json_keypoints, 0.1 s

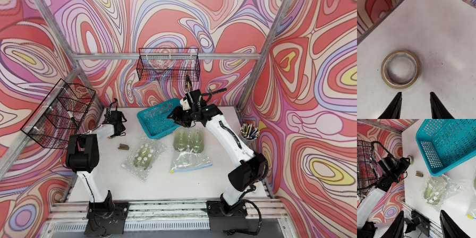R 350 -30 321, 32 70 -63, 0 -67 -75, 46. L 465 369 74, 48 41 -78, 64 -77 0, 35. Camera -124 -55 897, 64 -1 -77, -2 -100 0
{"right": {"points": [311.2, -115.0, 396.4, 350.0, -8.6, 345.0, 349.8, -52.3, 296.2]}, "left": {"points": [407.8, 319.9, 167.8, 482.9, 347.4, 74.2, 447.3, 389.8, 74.5]}}

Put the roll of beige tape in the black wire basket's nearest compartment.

{"right": {"points": [311.0, -115.1, 396.4, 350.0, -8.9, 345.0, 349.9, -52.1, 296.5]}, "left": {"points": [423.3, 329.2, 159.3, 499.2, 356.4, 66.0, 463.5, 399.8, 66.6]}}
